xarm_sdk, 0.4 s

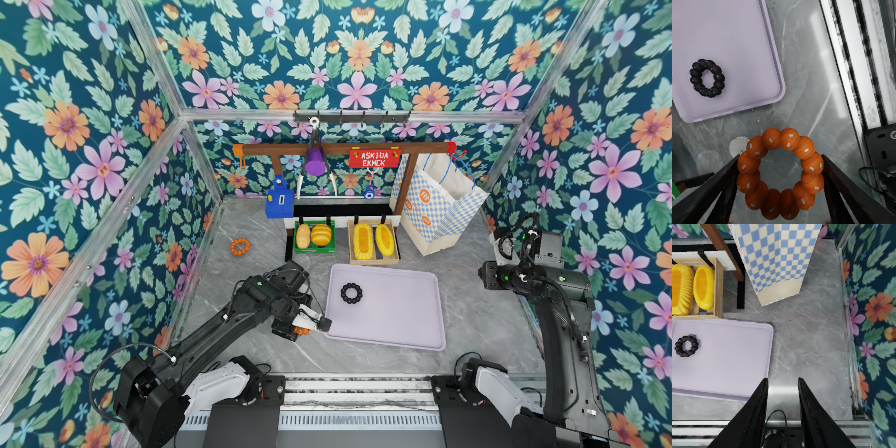R 232 -334 256, 56 1 -83, 0 -100 -1, 33. L 149 160 124, 8 -29 -95, -92 35 -18, 75. Camera -127 72 901, 63 -1 -78, 0 -100 1
right.set_servo_cartesian([231.8, -333.8, 256.1, -179.7, -34.3, 0.0])
right.set_gripper_position(303)
left.set_servo_cartesian([149.4, 160.3, 124.3, -169.3, -14.0, -113.3])
left.set_gripper_position(692)

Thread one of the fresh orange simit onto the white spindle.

right.set_gripper_position(298)
left.set_servo_cartesian([206.1, 136.8, 177.2, -152.3, 0.6, -101.1])
left.set_gripper_position(651)
